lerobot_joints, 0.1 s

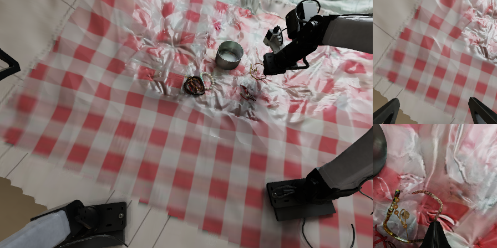R joints -1 114 79 -40 -2 -7, 420 -309 36, 25 3 -97, 10 -99 -1, 2. L joints 13 76 98 -83 7 10, 275 356 315, 49 -1 -87, 2 -100 2, 92. Camera 64 58 554, 33 -8 -94, -11 -99 4
{"right_j1.pos": -0.9, "right_j2.pos": 113.5, "right_j3.pos": 78.7, "right_j4.pos": -40.4, "right_j5.pos": -1.5, "right_j6.pos": -6.9, "right_grip.pos": 2, "left_j1.pos": 13.4, "left_j2.pos": 75.9, "left_j3.pos": 98.3, "left_j4.pos": -83.4, "left_j5.pos": 7.5, "left_j6.pos": 10.3, "left_grip.pos": 100}

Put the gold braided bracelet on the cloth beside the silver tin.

{"right_j1.pos": -1.5, "right_j2.pos": 116.7, "right_j3.pos": 81.8, "right_j4.pos": -40.9, "right_j5.pos": -2.5, "right_j6.pos": -8.4, "right_grip.pos": 0, "left_j1.pos": 13.4, "left_j2.pos": 75.9, "left_j3.pos": 98.3, "left_j4.pos": -83.4, "left_j5.pos": 7.5, "left_j6.pos": 10.3, "left_grip.pos": 100}
